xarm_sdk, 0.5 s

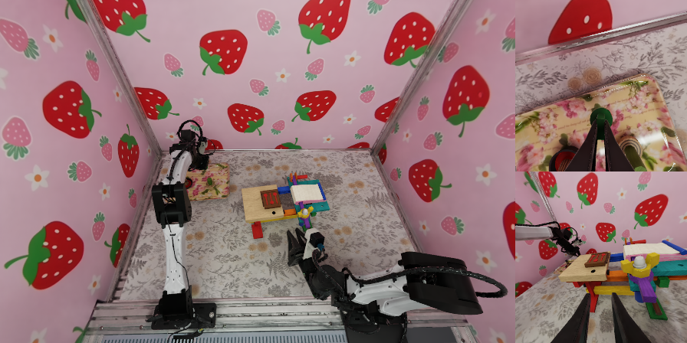R 201 -53 187, 95 32 0, 32 -92 -23, 30. L 605 318 69, 46 -11 -88, -25 -97 0, 10. Camera -107 71 893, 63 -1 -78, -2 -100 0
right.set_servo_cartesian([201.4, -52.9, 186.9, -89.9, -76.7, -71.2])
right.set_gripper_position(269)
left.set_servo_cartesian([605.4, 318.3, 68.8, -179.8, -28.5, -14.4])
left.set_gripper_position(88)

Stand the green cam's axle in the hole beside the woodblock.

right.set_gripper_position(271)
left.set_servo_cartesian([580.6, 256.0, 113.5, -179.1, -29.0, -27.8])
left.set_gripper_position(0)
